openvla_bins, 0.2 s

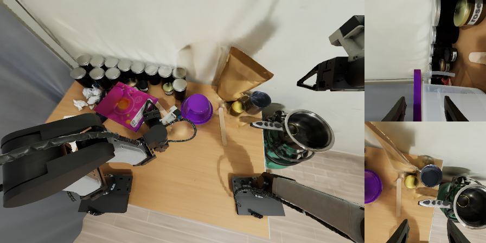R 359 -107 325, 1 -10 99, 100 0 -1, 51. L -136 -66 506, -32 -86 40, 2 41 91, 51. Camera 572, 0 -38 -92

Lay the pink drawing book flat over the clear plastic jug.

128 128 128 128 128 128 142 139 131 125 130 131 126 143
